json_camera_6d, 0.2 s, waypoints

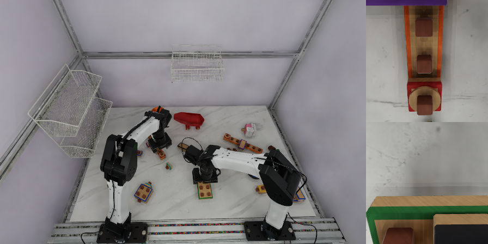R 99 287 851, -1 65 76, 100 -5 5, 63. L -114 146 927, -1 65 76, 86 -38 33, 55. Camera 878, 0 -65 -76
{"right": {"position": [0.099, 0.287, 0.851], "rotation": [-0.074, -0.761, 0.645, 0.997, -0.052, 0.053], "gripper": 0.063}, "left": {"position": [-0.114, 0.146, 0.927], "rotation": [-0.509, -0.658, 0.556, 0.861, -0.383, 0.335], "gripper": 0.055}}

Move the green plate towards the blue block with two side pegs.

{"right": {"position": [0.071, 0.294, 0.842], "rotation": [-0.024, -0.763, 0.647, 1.000, -0.014, 0.022], "gripper": 0.022}, "left": {"position": [-0.114, 0.146, 0.927], "rotation": [-0.509, -0.658, 0.555, 0.861, -0.384, 0.334], "gripper": 0.055}}
